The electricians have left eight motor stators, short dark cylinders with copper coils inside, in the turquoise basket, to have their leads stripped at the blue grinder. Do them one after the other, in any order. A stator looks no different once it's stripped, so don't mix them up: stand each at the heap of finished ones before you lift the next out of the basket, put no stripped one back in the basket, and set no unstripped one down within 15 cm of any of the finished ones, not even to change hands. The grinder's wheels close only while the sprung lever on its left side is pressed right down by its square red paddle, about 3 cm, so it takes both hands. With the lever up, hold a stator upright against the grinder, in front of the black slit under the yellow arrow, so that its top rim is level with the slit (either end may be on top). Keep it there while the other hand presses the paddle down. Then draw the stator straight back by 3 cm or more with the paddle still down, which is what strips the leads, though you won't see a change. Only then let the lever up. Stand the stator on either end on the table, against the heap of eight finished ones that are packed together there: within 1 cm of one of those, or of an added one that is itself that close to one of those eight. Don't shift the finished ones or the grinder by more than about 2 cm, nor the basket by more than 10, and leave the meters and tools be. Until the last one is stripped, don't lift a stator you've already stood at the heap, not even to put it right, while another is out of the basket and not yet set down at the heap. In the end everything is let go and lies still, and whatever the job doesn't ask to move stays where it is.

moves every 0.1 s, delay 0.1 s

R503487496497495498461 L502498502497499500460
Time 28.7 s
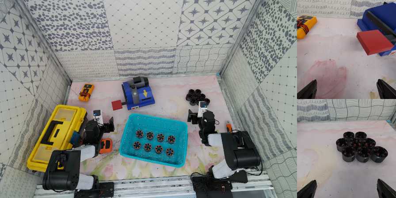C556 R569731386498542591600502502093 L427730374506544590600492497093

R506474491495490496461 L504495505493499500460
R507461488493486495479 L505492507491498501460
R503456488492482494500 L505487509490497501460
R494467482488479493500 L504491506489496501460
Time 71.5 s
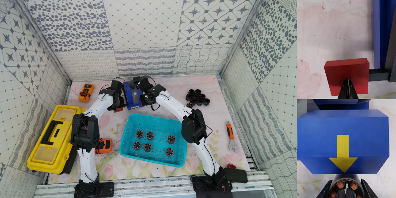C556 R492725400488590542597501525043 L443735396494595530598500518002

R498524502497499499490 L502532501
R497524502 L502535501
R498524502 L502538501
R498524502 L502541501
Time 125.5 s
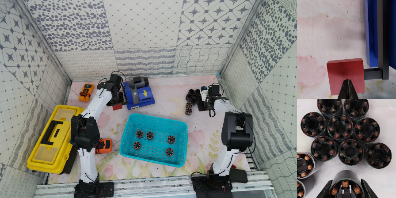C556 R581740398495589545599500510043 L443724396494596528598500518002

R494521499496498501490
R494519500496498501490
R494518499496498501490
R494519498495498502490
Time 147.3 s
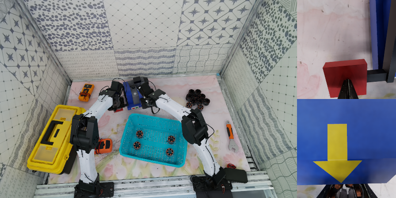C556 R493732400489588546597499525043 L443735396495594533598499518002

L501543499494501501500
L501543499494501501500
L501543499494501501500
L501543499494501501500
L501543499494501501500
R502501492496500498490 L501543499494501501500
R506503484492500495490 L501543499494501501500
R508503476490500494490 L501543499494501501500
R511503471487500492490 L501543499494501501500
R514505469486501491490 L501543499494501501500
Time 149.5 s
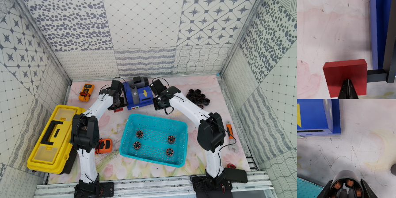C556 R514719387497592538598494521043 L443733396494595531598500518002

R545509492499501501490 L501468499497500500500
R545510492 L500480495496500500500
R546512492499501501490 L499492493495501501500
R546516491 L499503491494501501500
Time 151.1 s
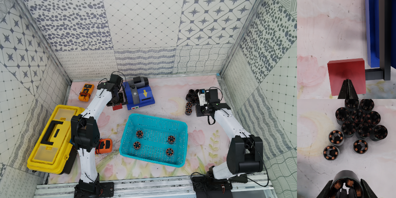C556 R572723380498587549599497510043 L443724396494596528598501518002

R507540503496496503490
R500544507495497503490
R497548507494497504490
R497539502494498504490
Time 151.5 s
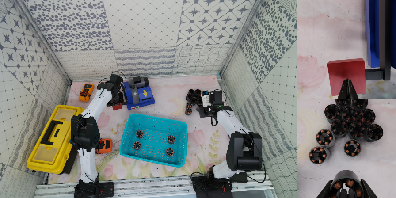C556 R577729383497586550599497511043 L443724396494596528598501518002

R498535501495499503490
R498532502495499503490
R498532500494499503490
R498535497493499503490
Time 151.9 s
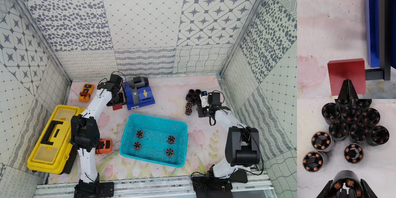C556 R577734386497586551599497511043 L443724396494596528598501518002

R498533496493499503490
R498532496494499503490
R498532495493499503490
R498532494493499503490
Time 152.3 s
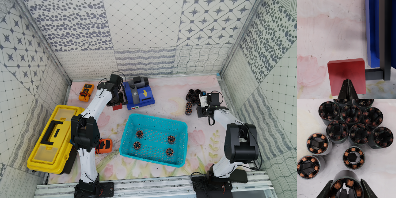C556 R577737388497585552599497512043 L443724396494596528598501518002

R498529493493499503490
R498529493493500503490
R498528492493500504490
R498529492493500504490
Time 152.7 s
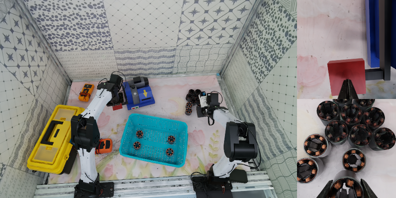C556 R577739389497585553599497512043 L443724396494596528598501518002

R498530493493500503490
R498530493493500503490
R499529493493500504490
R498530492493500504490
R498530492493500504490
R498530492493500504490
R498530493493500503490
R498529493493500504490
R499530492493500504490
R499514494493500504490
R500498496493500503490
R499496488493500504490
R498496480493500503490
R496507472493500503490
R495518469492500503490
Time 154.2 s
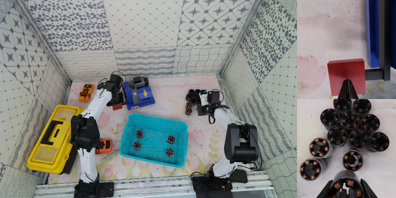C556 R577733389497584554599496512043 L443724396494596529598501518002

R496531474491500504490
R497537483491500504490
R498533494493500503490
R499531500494500503490
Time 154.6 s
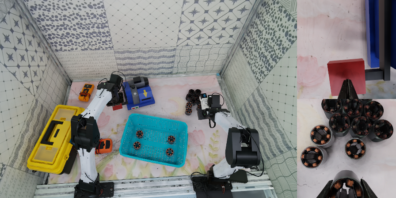C556 R577736383497586552599497512043 L443724396494596529598501518002

R499530498494500503490
R499528498494500503490
R499526499494500503490
R499526498493500503490
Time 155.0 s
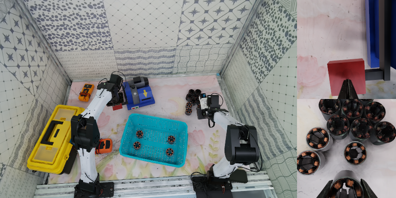C556 R577739386497585553599497512043 L443724396494596529598501518002

R499526498493500503490
R499523501493500503490
R499520501494500503490
R500519502494500503490
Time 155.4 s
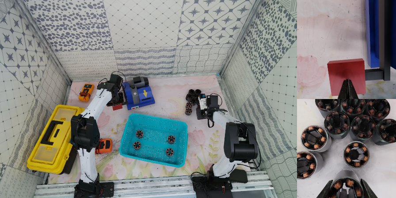C556 R577741386497586551599497512043 L443724396494596529598501518002

R499518500495500503490
R499518499495500503490
R499518497494500503490
R499518497494500503490
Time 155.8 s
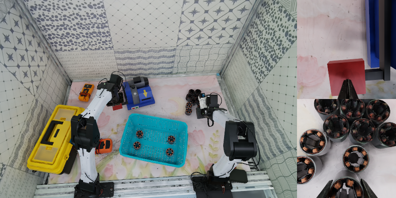C556 R577742388497585552599497512043 L443724396494596529598501518002

R499518496494500503490
R499518496494500503490
R499516496494500503490
R500509496496500502490
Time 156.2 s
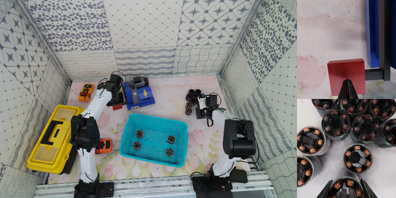C556 R577744388496587549599498512043 L443724396494596529598501518002

R500503498
R500501497
R500501497
R500502497
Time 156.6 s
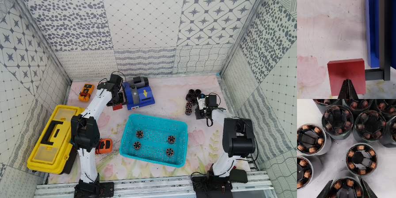C556 R576746388494588548599500513043 L443724396494596529598501518002

R500501498
hold
hold
hold
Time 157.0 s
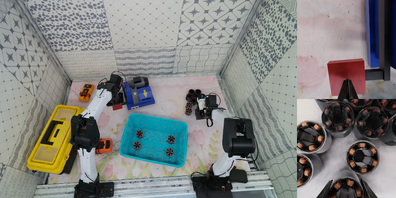C556 R576746387494588547599500513043 L443724396494596529598501518002

hold
R501500500500500500521
R501500500500500500521
R500500500500500500516
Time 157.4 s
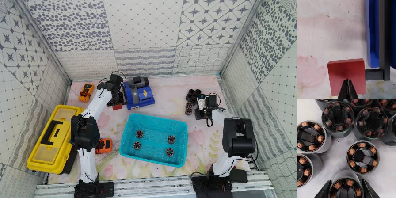C556 R576746387494588547599500513054 L443724396494596529598501518002

R500501498
R500502498
R500502498
R500502498
R500502498
R500493498
R500484498
R496470497500499500500
R492457498501498500500
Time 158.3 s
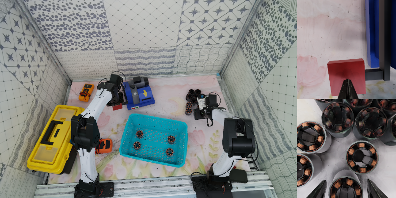C556 R576745387494589546599500513063 L443724396494596529598501518002

R481455495502494500500
R472462490501491501500
R462472484499487501500
R459475482498486500500
